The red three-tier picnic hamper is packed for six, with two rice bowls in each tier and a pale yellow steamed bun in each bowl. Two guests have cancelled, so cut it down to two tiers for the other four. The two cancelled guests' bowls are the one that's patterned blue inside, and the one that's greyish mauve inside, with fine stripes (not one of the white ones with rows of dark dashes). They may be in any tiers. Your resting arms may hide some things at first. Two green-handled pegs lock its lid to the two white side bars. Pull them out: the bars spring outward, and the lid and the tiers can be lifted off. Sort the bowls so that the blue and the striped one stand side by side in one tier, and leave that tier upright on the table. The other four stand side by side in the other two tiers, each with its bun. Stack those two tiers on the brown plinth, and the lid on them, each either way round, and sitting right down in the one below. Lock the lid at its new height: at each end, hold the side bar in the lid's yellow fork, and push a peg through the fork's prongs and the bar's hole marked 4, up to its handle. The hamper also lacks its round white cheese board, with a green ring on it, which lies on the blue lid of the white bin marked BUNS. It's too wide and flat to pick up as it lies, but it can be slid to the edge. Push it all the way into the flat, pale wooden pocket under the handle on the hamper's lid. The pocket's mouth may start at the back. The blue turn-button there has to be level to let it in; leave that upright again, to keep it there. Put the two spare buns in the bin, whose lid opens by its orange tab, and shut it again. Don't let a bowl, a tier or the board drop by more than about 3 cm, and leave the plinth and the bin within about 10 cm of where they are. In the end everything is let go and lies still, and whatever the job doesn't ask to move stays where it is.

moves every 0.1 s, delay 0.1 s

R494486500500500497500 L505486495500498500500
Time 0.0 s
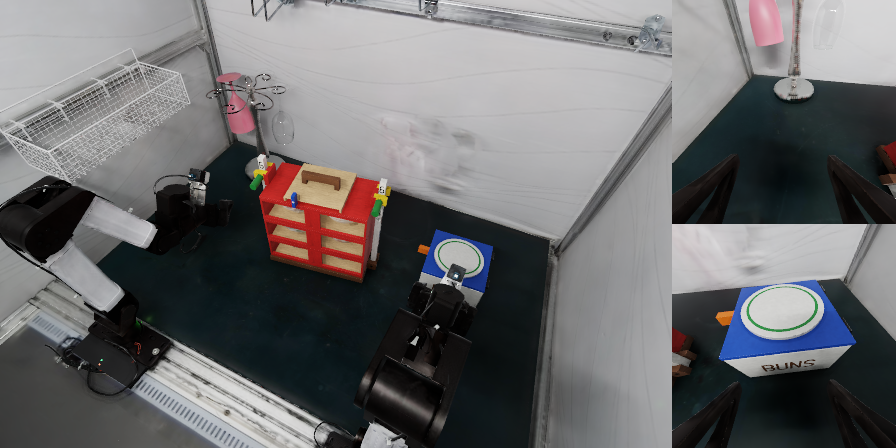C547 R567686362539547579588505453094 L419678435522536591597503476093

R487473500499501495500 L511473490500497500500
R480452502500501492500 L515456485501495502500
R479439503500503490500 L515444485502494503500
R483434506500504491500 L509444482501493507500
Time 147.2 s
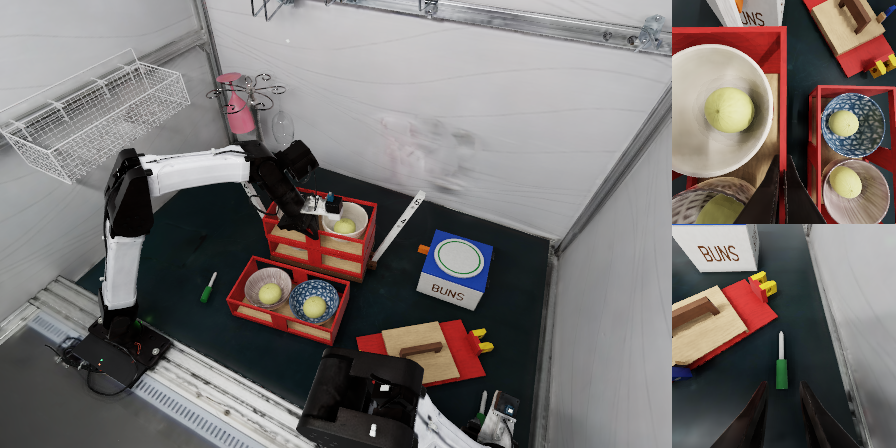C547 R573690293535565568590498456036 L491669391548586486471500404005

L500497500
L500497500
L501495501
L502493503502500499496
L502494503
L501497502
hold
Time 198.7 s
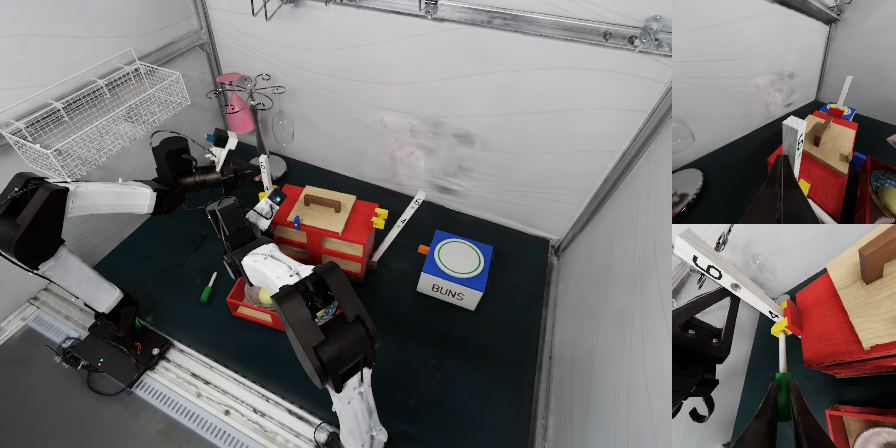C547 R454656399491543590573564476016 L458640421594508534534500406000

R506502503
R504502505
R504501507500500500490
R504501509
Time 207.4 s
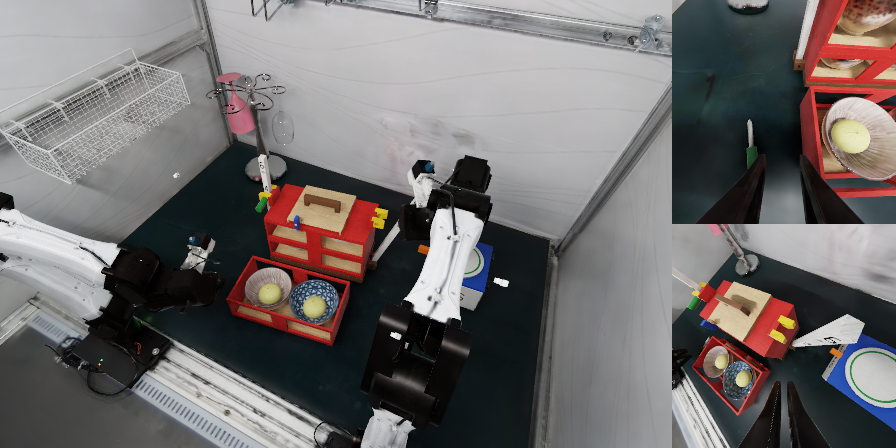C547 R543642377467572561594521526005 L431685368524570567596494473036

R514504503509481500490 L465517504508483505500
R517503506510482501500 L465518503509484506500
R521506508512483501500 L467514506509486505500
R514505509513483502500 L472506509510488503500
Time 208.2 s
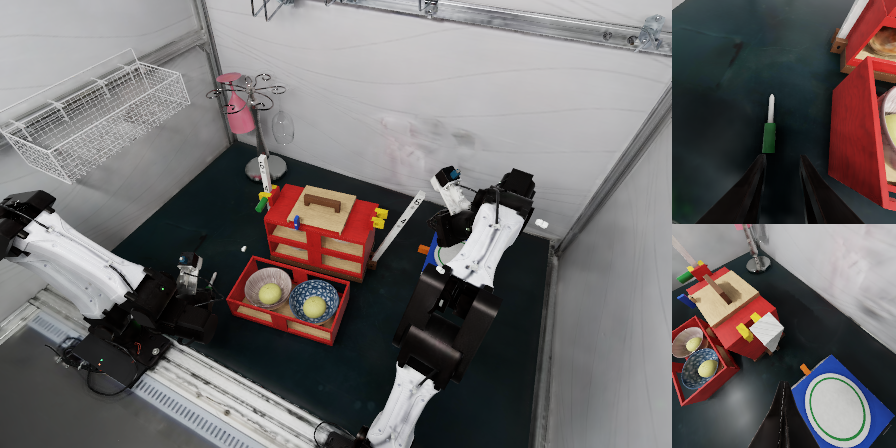C547 R555648385454562564585509553000 L425693365510570570599494491036

R496492508513490505500 L483494513509499506500
R496492507512491506500 L483494512509500506500
R496491506511492506500 L483494512509500506500
R496492507512492506500 L485494511508500506500
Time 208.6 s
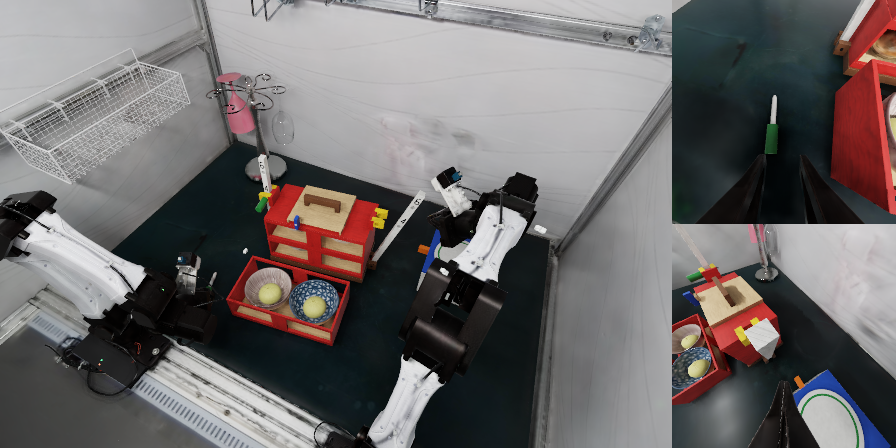C547 R555648388448555566580503560000 L423693366509569572600496492036

R496493506511492506500 L491494508506500504500
R496494505510493506500 L495495505504500502500
R497494504509494507500 L497498503
R497493501506495506500
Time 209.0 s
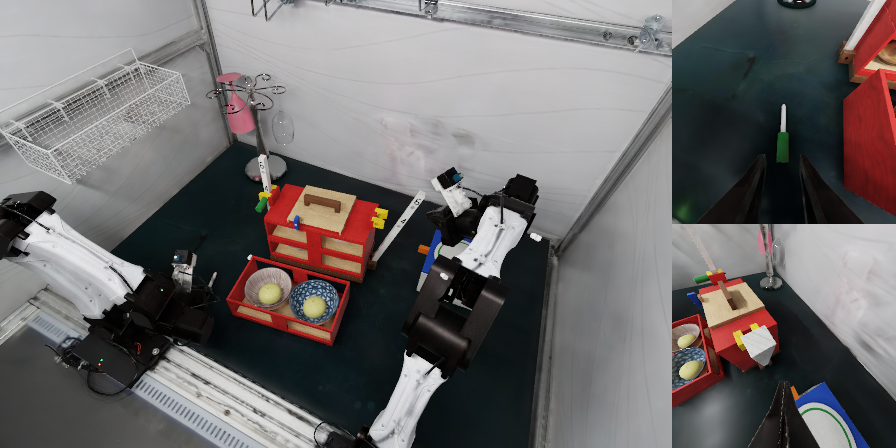C547 R555648391444548568576497565000 L420691369507565576600500491036

R497493499504496506500
R497493498502497506500
R496494496501498507500
R495496495500499507500
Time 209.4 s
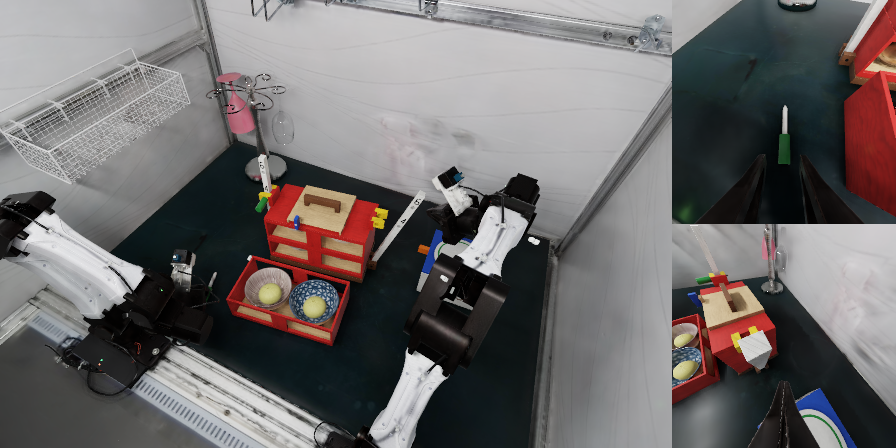C547 R556647392443546568575494566000 L420691369507564576600500491036

R495497494499499507500
R496498495499499507500
R496500495498499506500
R497501497498500504500
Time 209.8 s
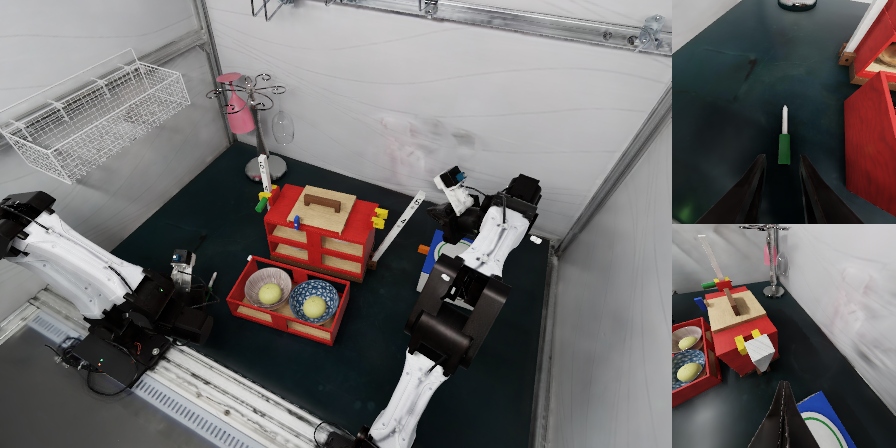C547 R555646391440543568574497567000 L420691369507564576600500491036

R498502498
R499503499
R499503499
R499503499
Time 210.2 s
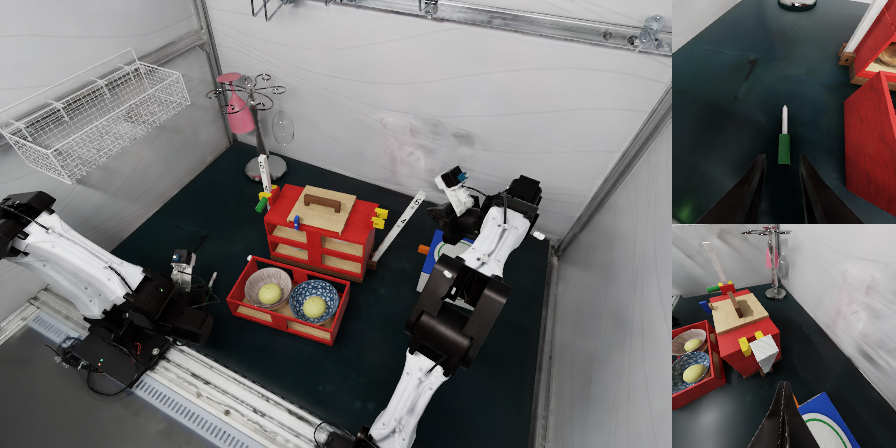C547 R555646391440543567574498567000 L420691369507564576600500491036

hold
hold
hold
hold
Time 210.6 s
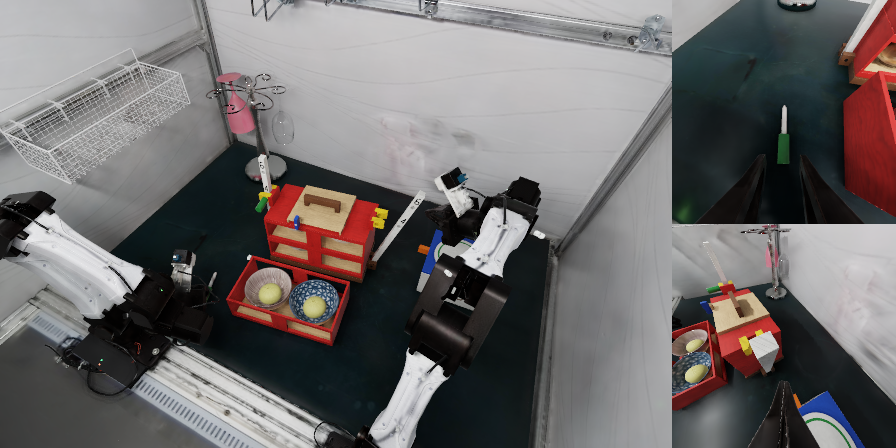C547 R554647390439543567574500567000 L420691369507564576600499491036

hold
L500508504
L500515508
R501498501 L501514507
L505513507
R501498501 L508511505
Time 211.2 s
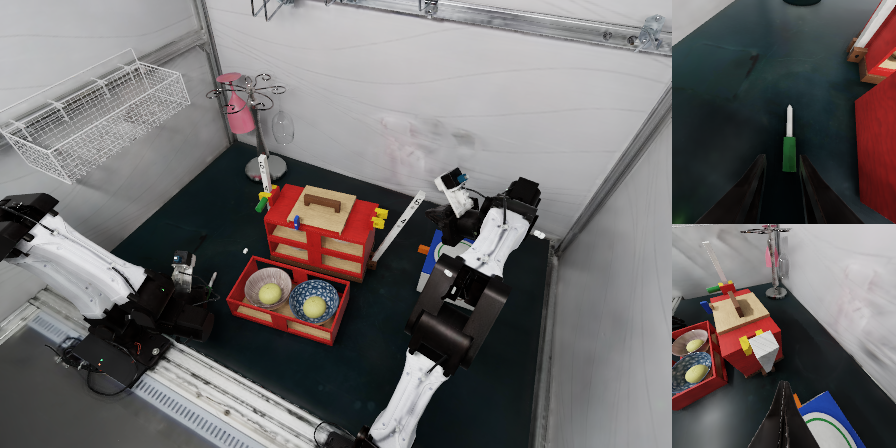C547 R554647390439543567574500567000 L419695371506565576600500492036

L506512506
L506510506
L506507504
L506506504
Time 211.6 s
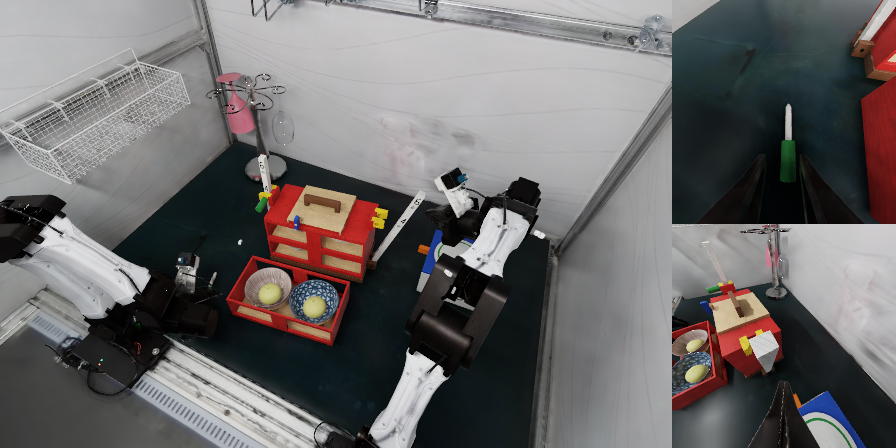C547 R554647390439543567574500567000 L420699372506565576600500492036

L505506504
L503507505
R501498500 L504507505
R501498500 L504504504
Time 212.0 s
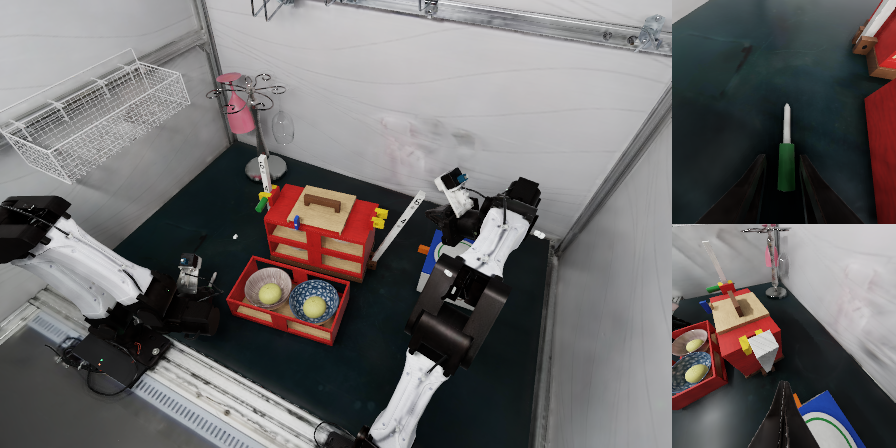C547 R555647390440543567574500567000 L420701373506565575600500492036

L504502502
L504500501
L502500501
hold
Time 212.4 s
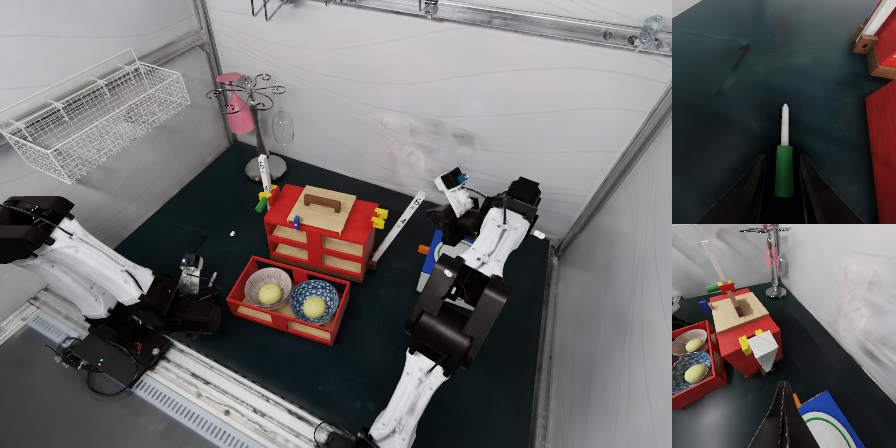C547 R555647390440543567574500567000 L421702373507565575600499492036

hold
hold
hold
hold
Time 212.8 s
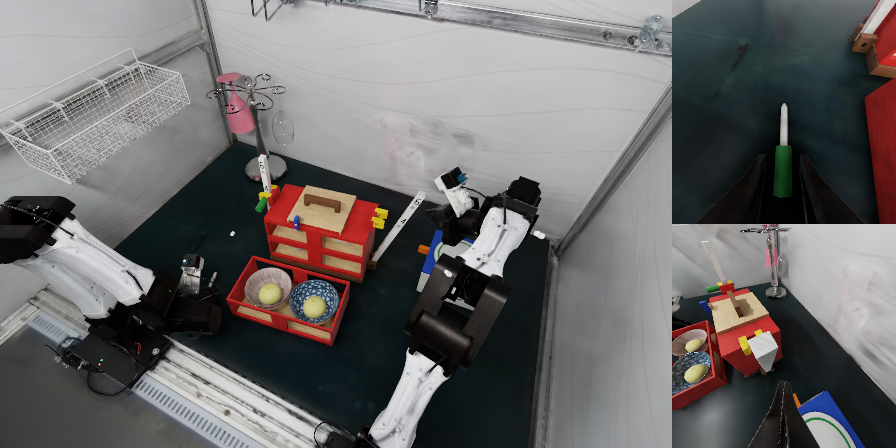C547 R555647390440543567574500567000 L421702374507565575600499491036

hold
L500499501501499500464
L500499501501499500464
L501499501501499500485
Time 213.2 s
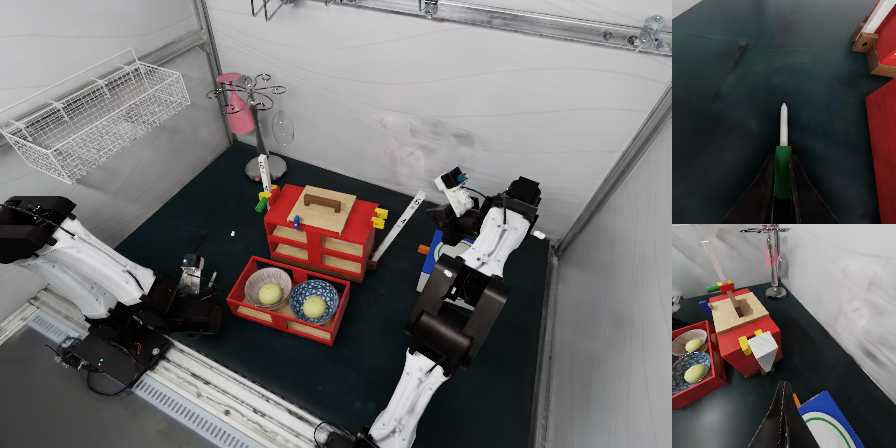C547 R555646390440543567574500567000 L421702374507565576600500491015

L501499500500500499486
L501499500500500499486
L501485500
L501471500
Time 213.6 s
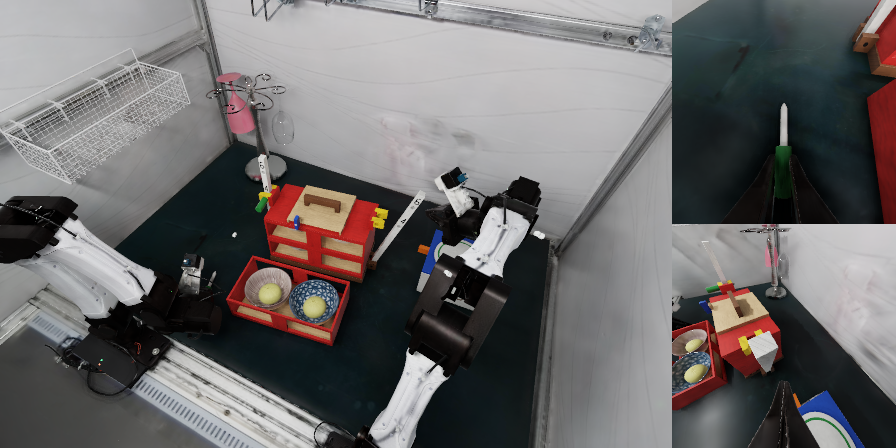C547 R555646390440543567574500567000 L420702374506565576600501491015

L506457499499499499490
L508451499499498500490
L518451497498497502490
L527453495497497503490
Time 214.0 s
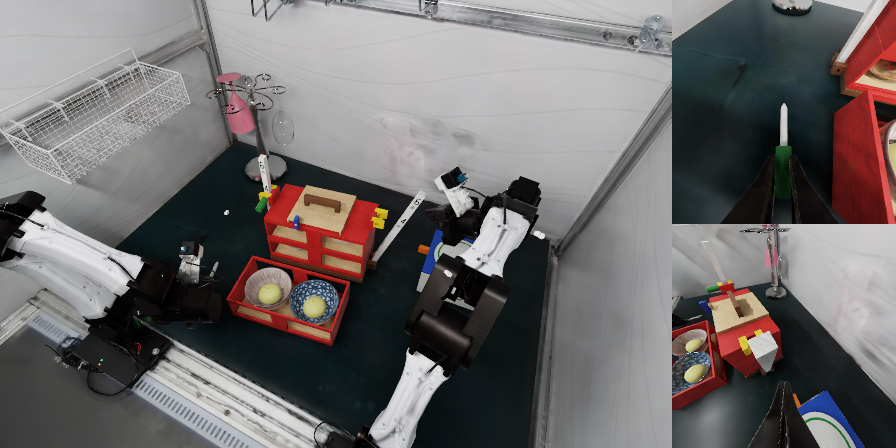C547 R555646390440543567574500567000 L427687374510564576600494492015

L533462493497499501490
L532473492496500500490
L529482491496501500490
L521489492496501500490
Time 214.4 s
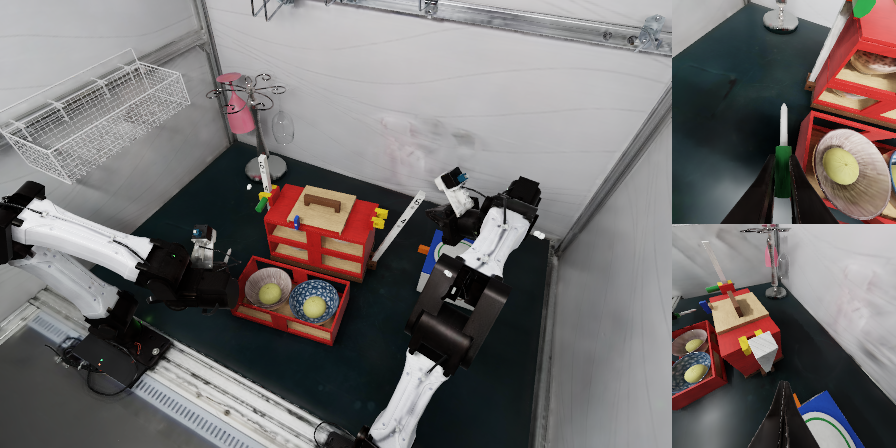C547 R555646390440543567574500567000 L439675373510565575599492494015

L526489491496502498490
L531489490495502497490
L540486488495503495490
L532490489496503496490
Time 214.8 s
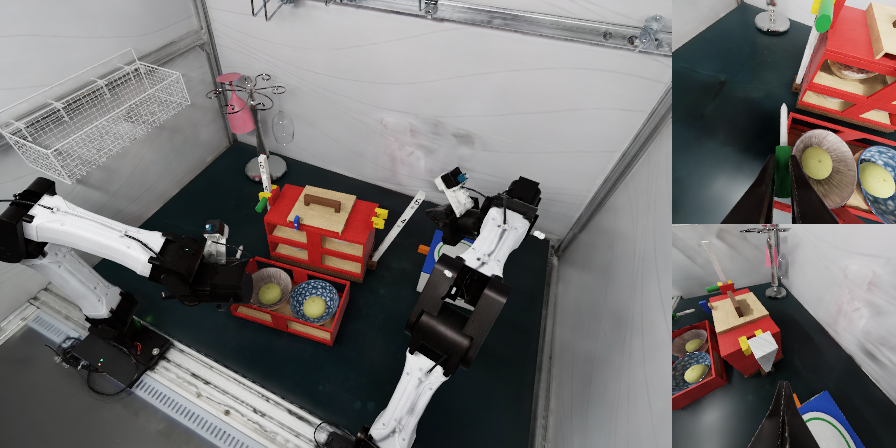C547 R555646390440543567574500567000 L448670371512566574599489494015

L532491488496504495490
L536491487496504495490
L546488486496505493490
L538491487496505494490
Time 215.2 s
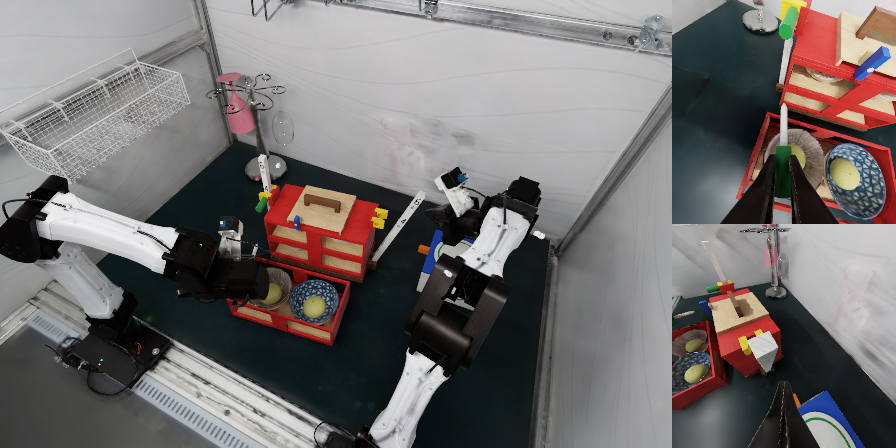C547 R555646390440543567574500567000 L460666370517566573598483493015

L537492487497505493490
L540492486497505493490
L548490484497506491490
L539492486497506492490
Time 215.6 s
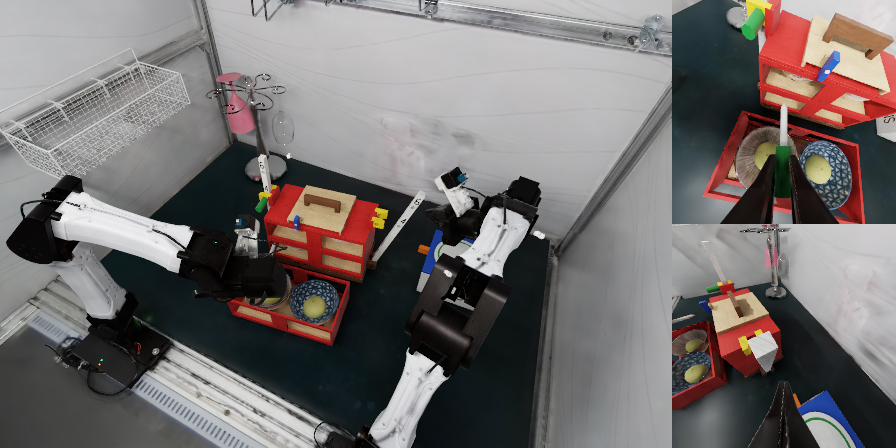C547 R555646390440543567574500567000 L471664368523565572597476491015

L539492485497506492490
L543492485498506491490
L551491483498506490490
L541494485498506491490
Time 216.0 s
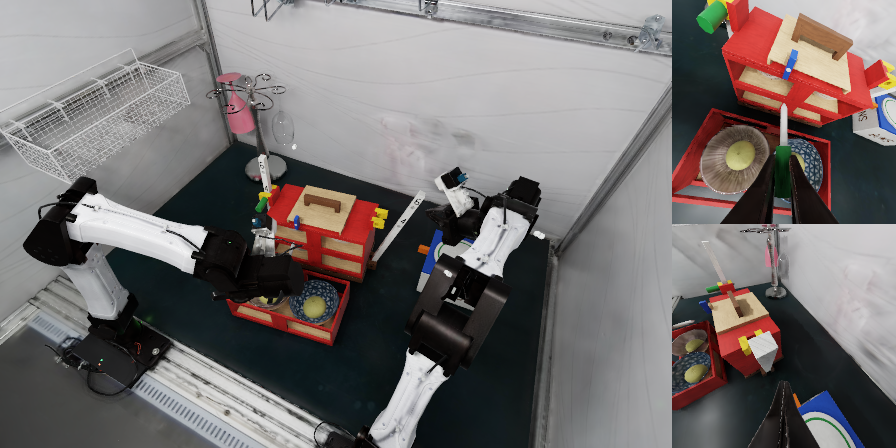C547 R555646390440543567574500567000 L482662366530564571594470488015

L541493485498506490490
L543491484499506489490
L553490482499507488490
L543492484499506490490
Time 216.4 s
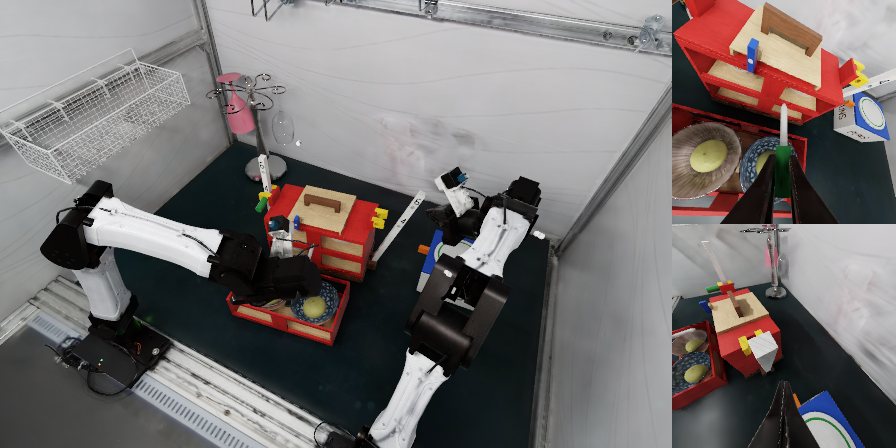C547 R555646390440543567574500567000 L492661364536561570592463486015

L543492486500506489490
L545491487500506488490
L554489487501507485490
L544490488501506488490
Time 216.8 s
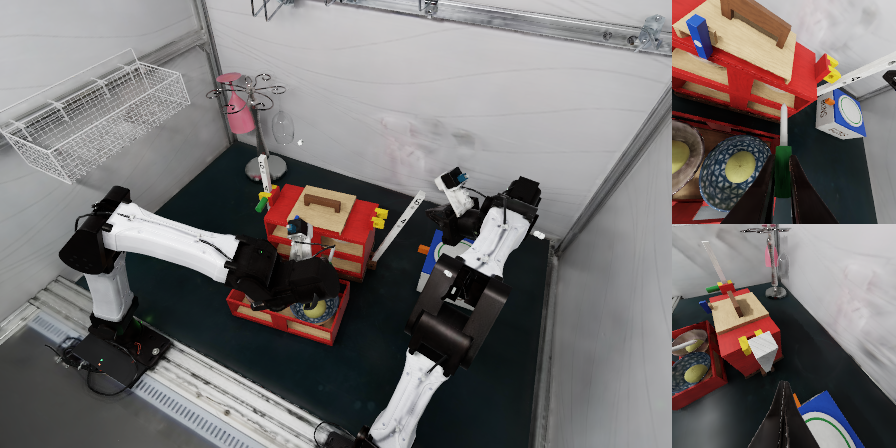C547 R555646390440543567574500567000 L503660362543557569588455482015

L542490495503506487490
L542488502504505486490
L536488502503504487490
L530489506502503490490
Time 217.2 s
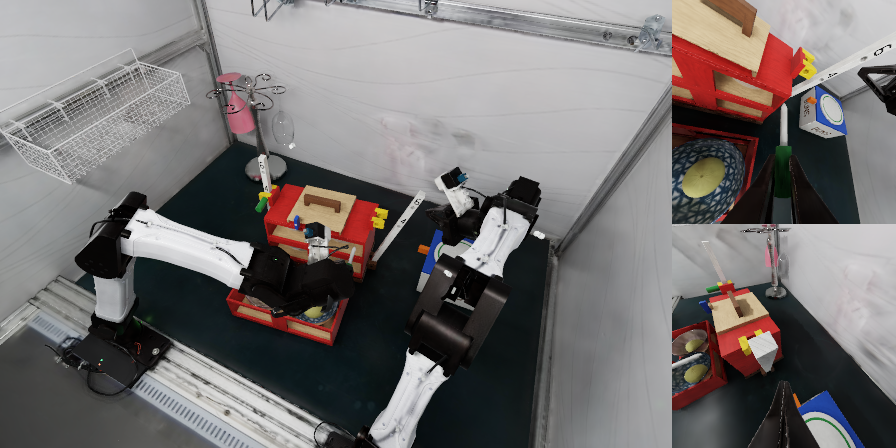C547 R555646390440543567574500567000 L513660361551552569583448477015

L523488512502502492490
L521487516501502493490
L519490516501502494490
L518493509500503495490
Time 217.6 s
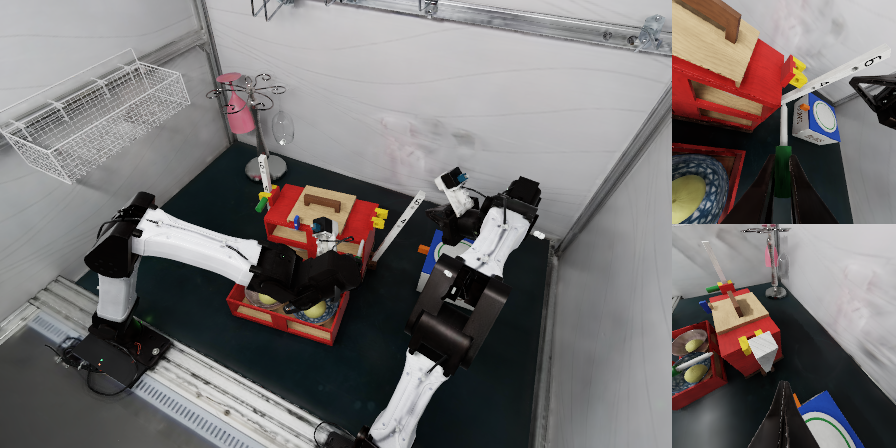C547 R555646390440543567574500567000 L515658367552548571581446478015

L517495505499504496490
L517495504499505496490
L517494504499505496490
L516494504499504496490
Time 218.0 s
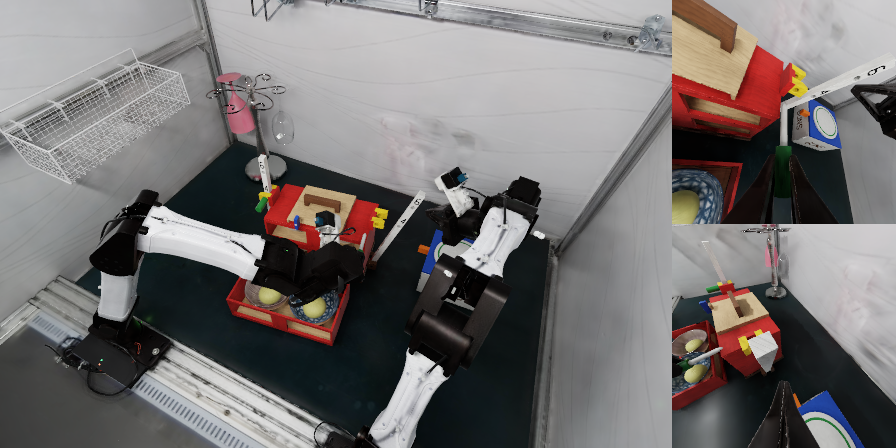C547 R555646390440543567574500567000 L517658371552548571581446477015

L516495503499504496490
L516495502499504496490
L516495503499504496490
L515494503499504496490
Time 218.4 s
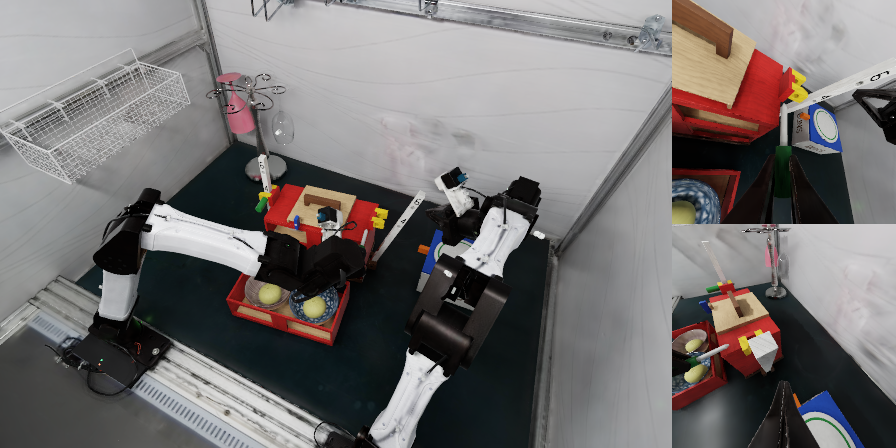C547 R555646390440543567574500567000 L518659373552548571581446477015

L514494500498504495490
L514494497498504495490
L514494495499504495490
L513494495499504496490
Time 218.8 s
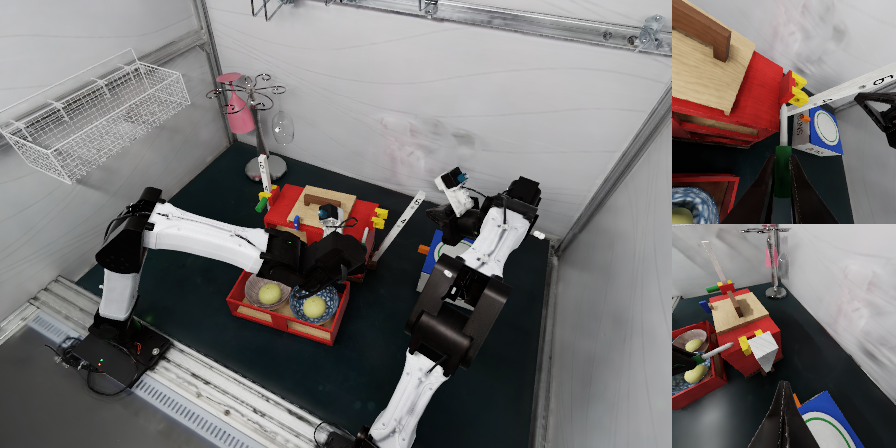C547 R555646390440543567574500567000 L518658374552548571581446477015

L513494495499504496490
L511496496499503496490
L507497497499502497490
L504499498
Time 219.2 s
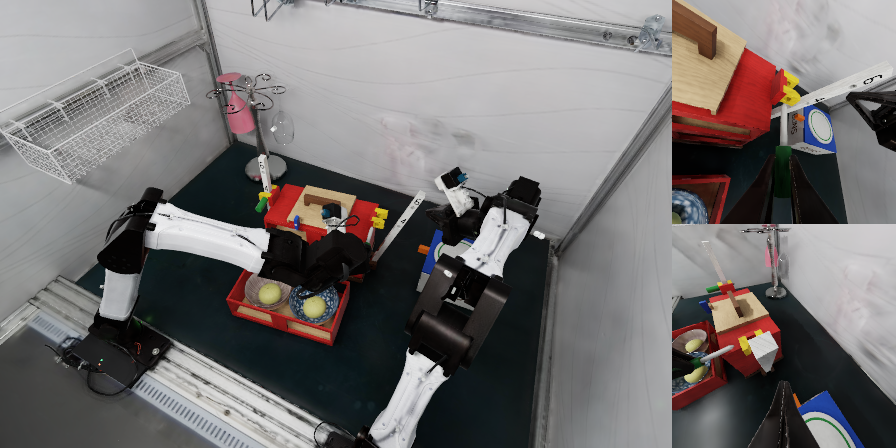C547 R555646390440543567574500567000 L521657373555547569578443475015

L502500499
hold
hold
hold
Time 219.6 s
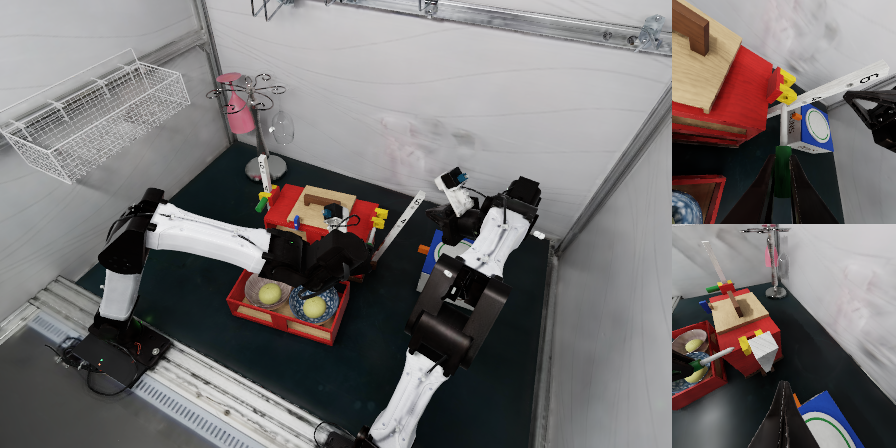C547 R554646390440543567574499567000 L522657373556546568578442475015

hold
R490497503501499500500 L501501501
R480493505 L502501502
R474491507 L503502503
R470493509 L503502504
R473497511 L503501505
R475501512 L503501506
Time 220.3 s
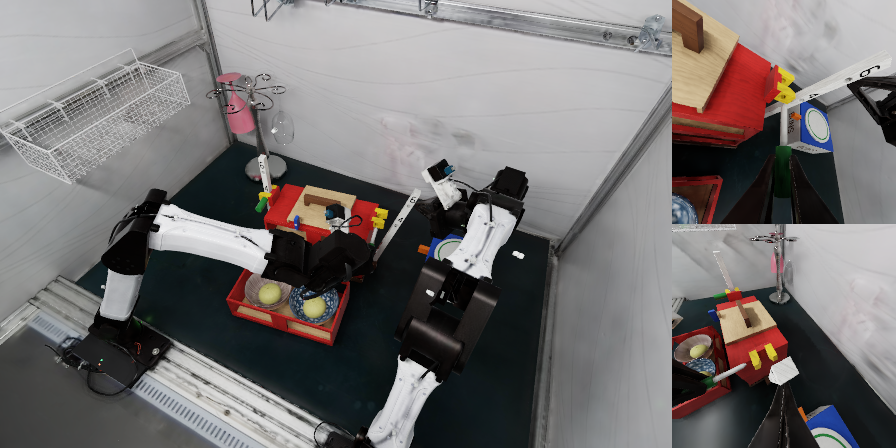C547 R545641392439542567573497569000 L523658373556546568578442475015

R484504510 L502501505
R485505510 L500501504
R486505509 L499501503
R485505509 L499501502
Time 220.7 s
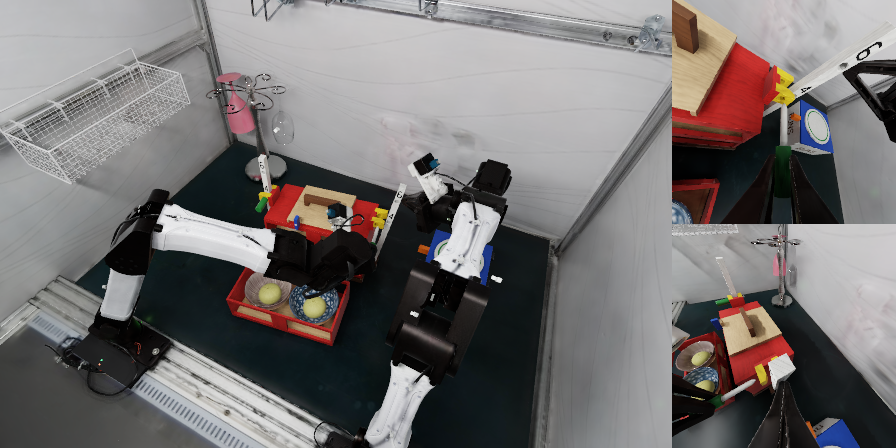C547 R539640394439542567573498568000 L524658374556546568578442475015

R489505507 L499501503
R491505507 L499500503
R492506506 L499500502
R491506506
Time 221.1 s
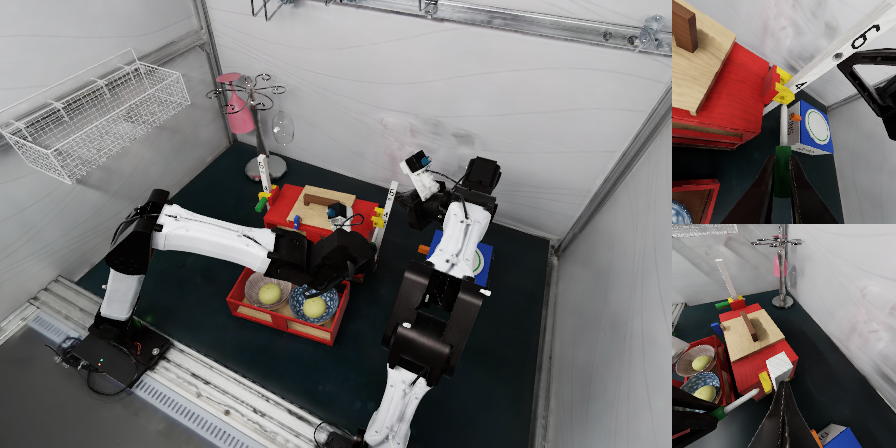C547 R536639395439542567573498568000 L523658374556546569578442475015

R490506506
R491506506
R491506506
R493506505
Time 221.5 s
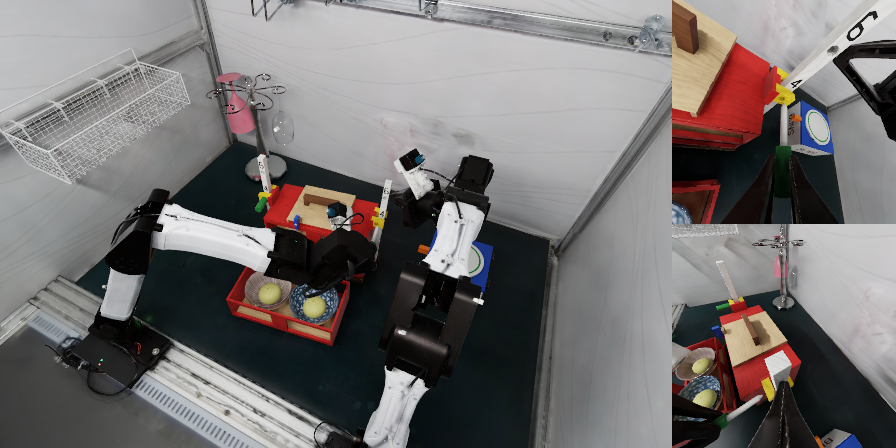C547 R533639396439542567573498568000 L523658375556546569578442475015

R495506504
R498506504
R499507503
R499507503
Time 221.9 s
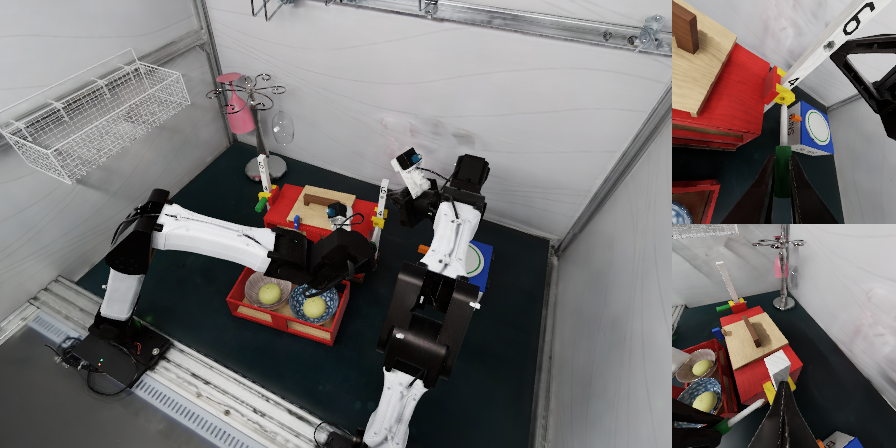C547 R533639397439542567574498568000 L523658375556546569578442475015

R499506503
R499506503
R499504502
R500503501
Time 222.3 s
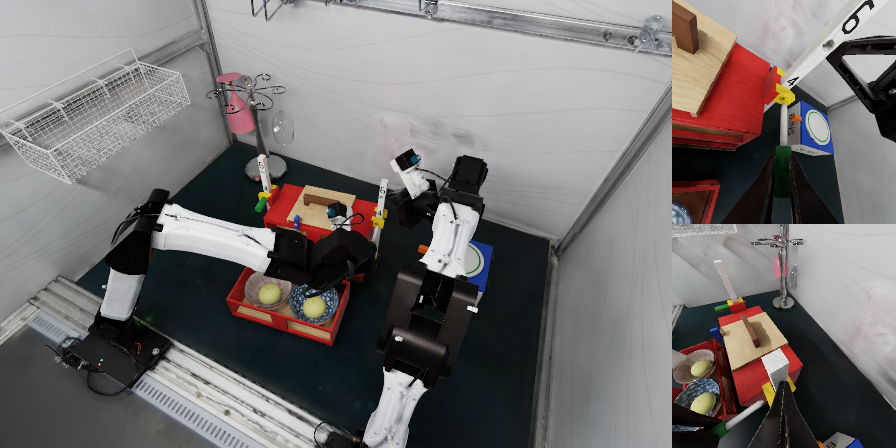C547 R532640397440542567574498567000 L523658375556546569578442475015

R500502501
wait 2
L499500502
L499500504
L499501506
L498501507500499500490
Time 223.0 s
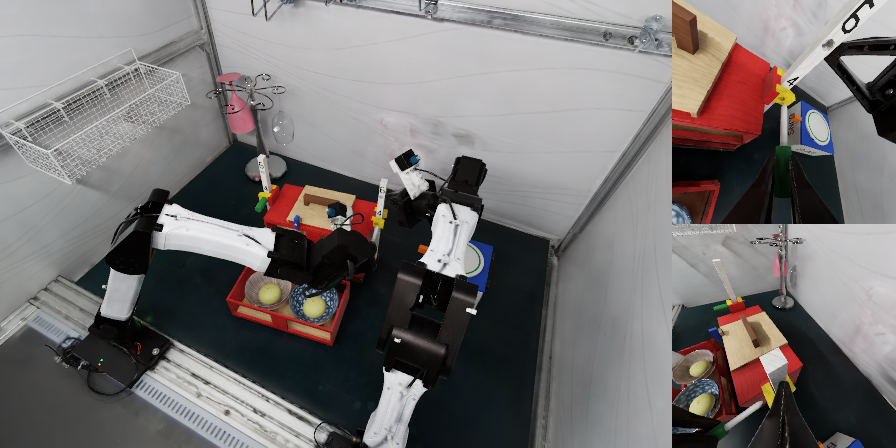C547 R532640397440543568574498567000 L523658375556547569578443475015

L498500507
L498500506500498500490
L499500507
L500500508
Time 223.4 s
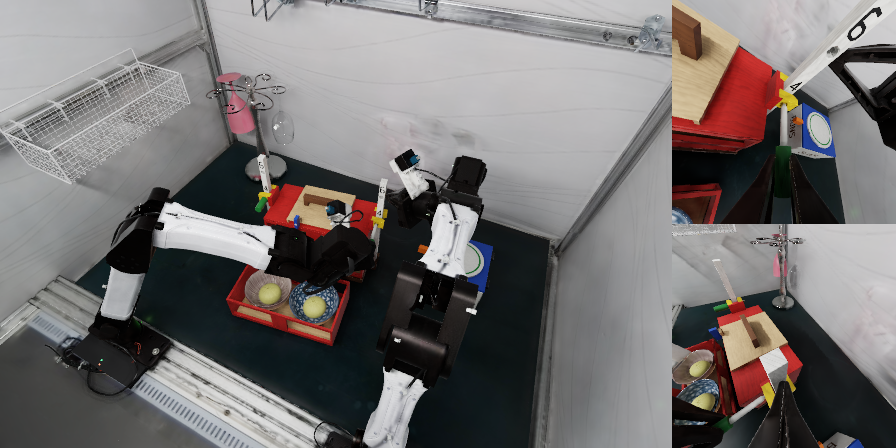C547 R532640397440543568574498567000 L523658377555547569578443476015

L501500509500500500490
L503500509500502500490
L504500510
L504499512
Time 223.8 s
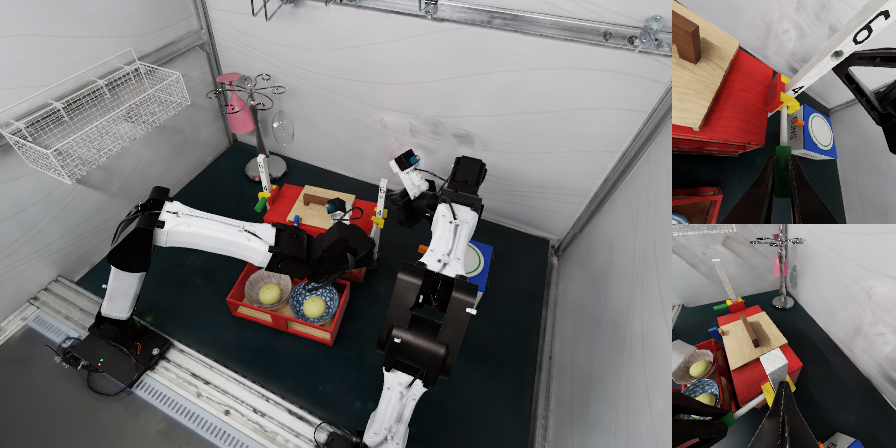C547 R532640397440543567574498567000 L523658379556547568578443475015

L504499510
L504499510
L504500511
L504500510
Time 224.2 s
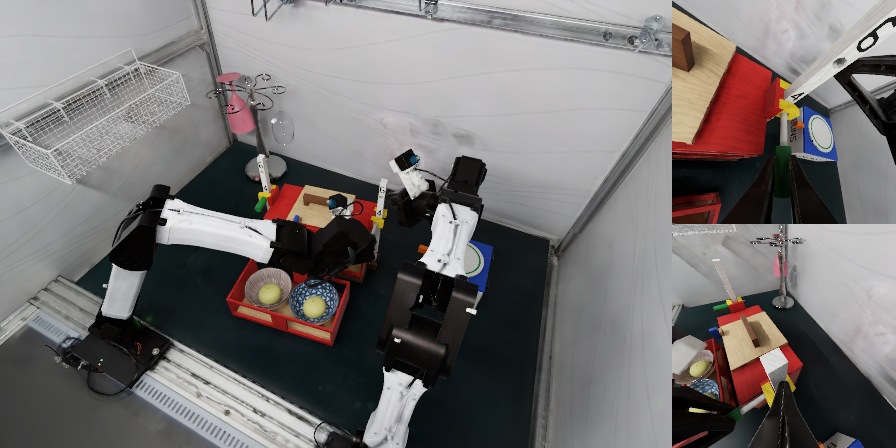C547 R532640397440543567574498567000 L524658381556548568578443475015

L504499511
L504499512
L504499512
L504500513
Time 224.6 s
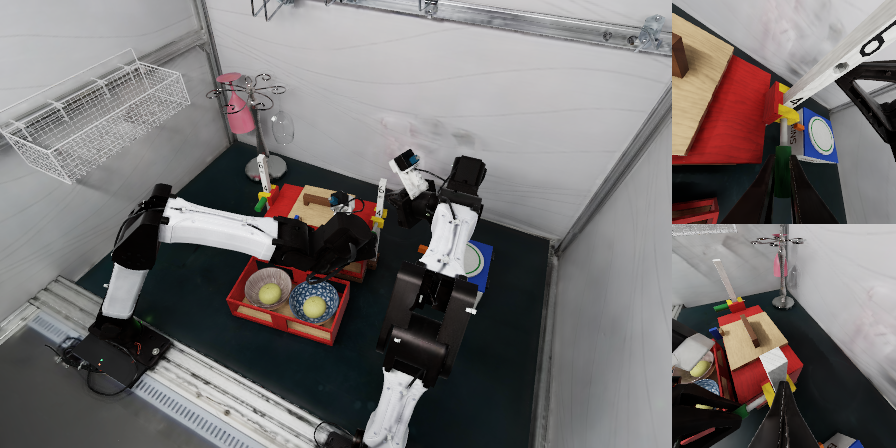C547 R532640397440543567574498567000 L525658383556548568578443475015

L504499512
L504500510
L504499511
L504499512
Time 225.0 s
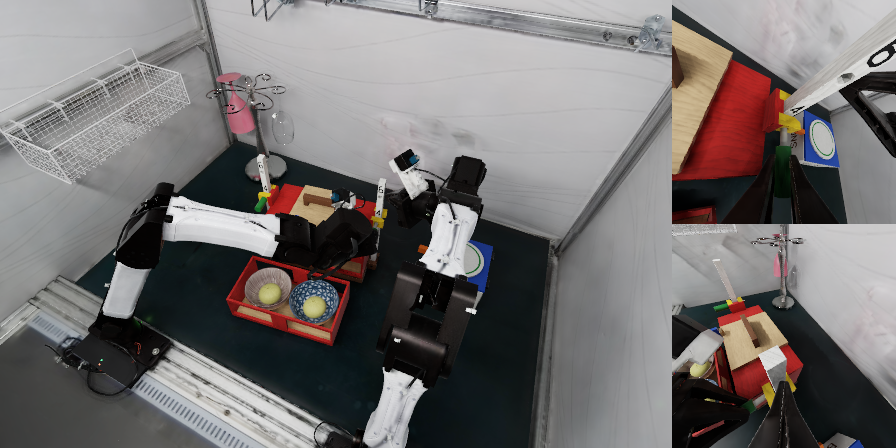C547 R532640397440543567574498567000 L525658386556548568578443475015

L504499511
L504500512
L504500512
L504499511
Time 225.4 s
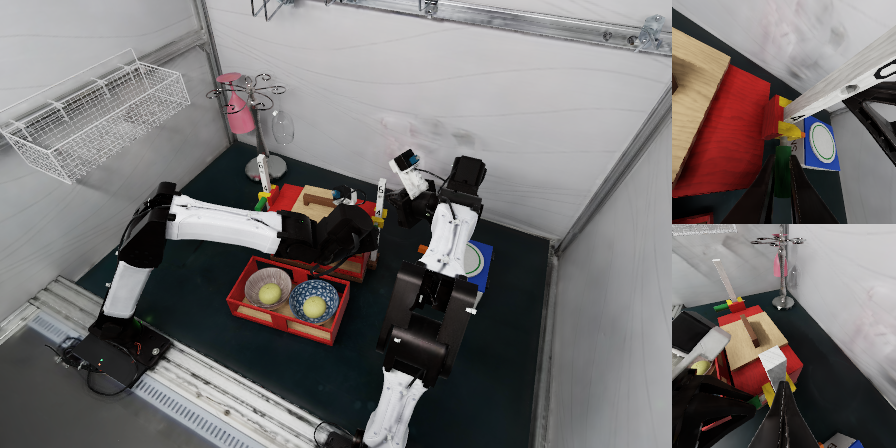C547 R532641397440543567574498567000 L526658388556548568578443475015

L503499508
L502499506
L502500504
L502500504
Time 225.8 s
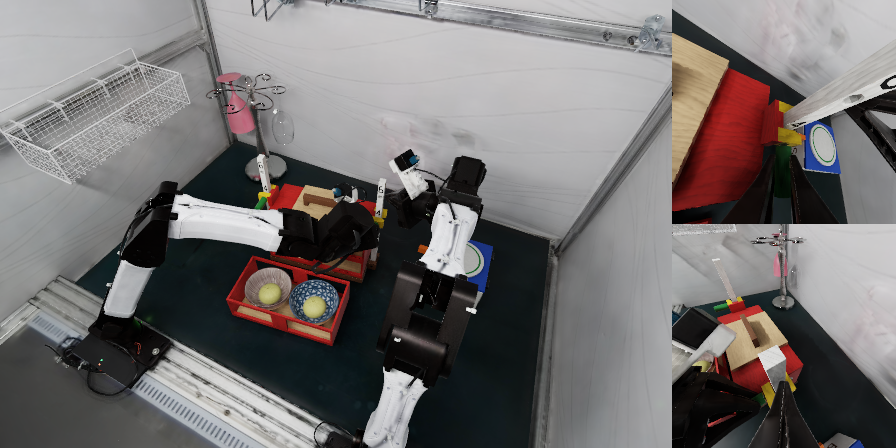C547 R532641397440543567574498567000 L526658389556548568578443475015

L502500504
L502500504
L501500503
hold
hold
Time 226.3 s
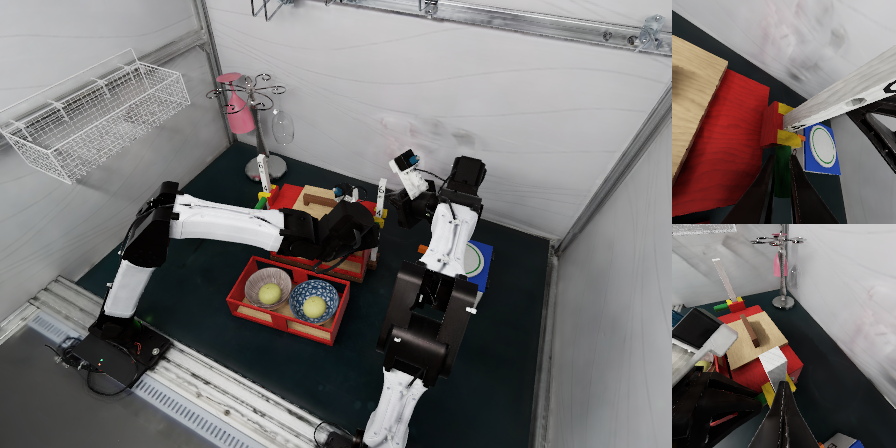C547 R532641397440543567574499567000 L527658389556547568578443475016

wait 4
R509495491 L500500501501500500516
R519490482 L500500501501500500516
R527495484501501494500 L500500501501500500514
R531500488501502488500 L499500498
R527512498500501482500 L499500496
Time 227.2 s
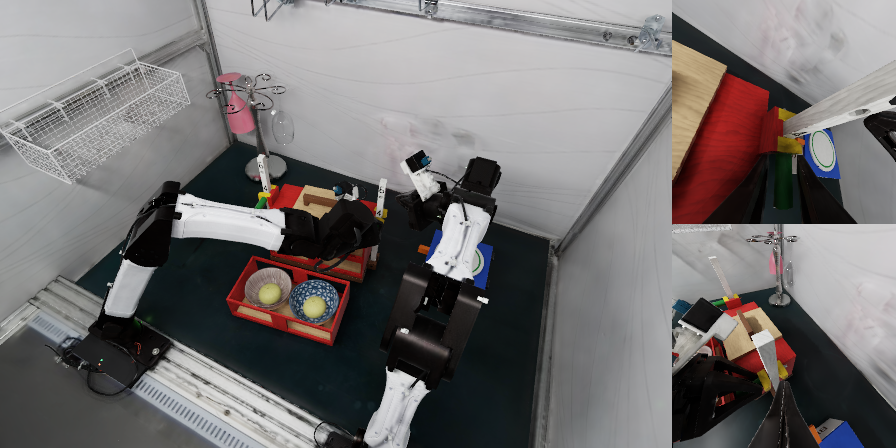C547 R541639394444545570576495565000 L527658391556546569578442475030

R527524506499502477500 L499501495
R531533511497502475500 L492497485
R534537511496503473500 L486494475
R537533510496503471500 L477491467
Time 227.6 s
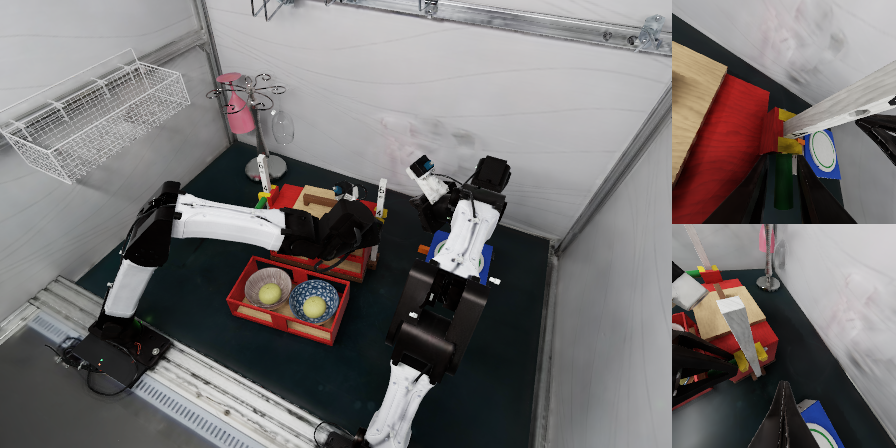C547 R548646397455556570574479564000 L527658390555546570578443475030

R538530508496503471500 L472486461500500501500
R540527507495502470500 L461487470506498504500
R540527506494501471500 L453488482513496506500
R530520503495501478500 L461489494512495505500
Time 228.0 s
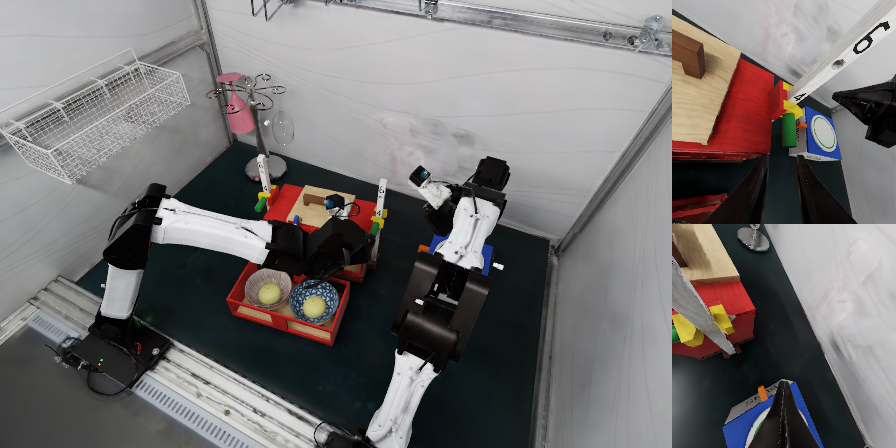C547 R559655401473568568567462564000 L517659379554546571581449471030

R530521500494501479500 L462486501515495504500
R532520499493501478500 L461484503518495504500
R527516500494501481500 L465486501515497503500
R530518499493500480500 L464483501517497504500
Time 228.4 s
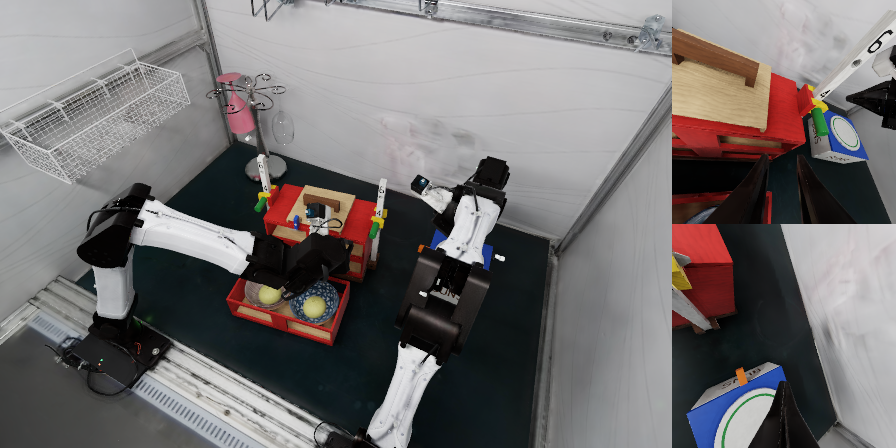C547 R566660402487575565559453566000 L506661379547539579587462468030

R533519498492500479500 L462481502519497504500
R528514498493500482500 L467483502516497503500
R531516496492500481500 L465484503517497504500
R532517494491500480500 L465484504518497504500
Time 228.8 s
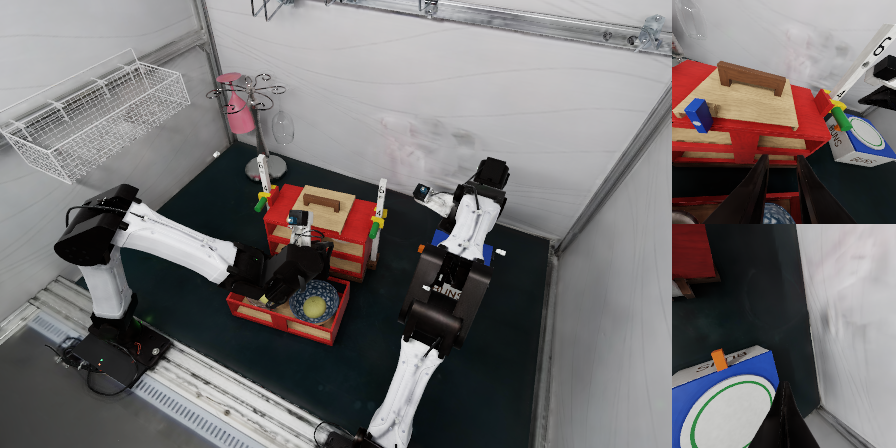C547 R574665402499580560550448570000 L496660381543529586590474464030

R528513495492500483500 L469487503515497503500
R528513494491500483500 L472485504514497502500
R527511495492500483500 L477484504513497501500
R524509494492500485500 L477486503512497501500
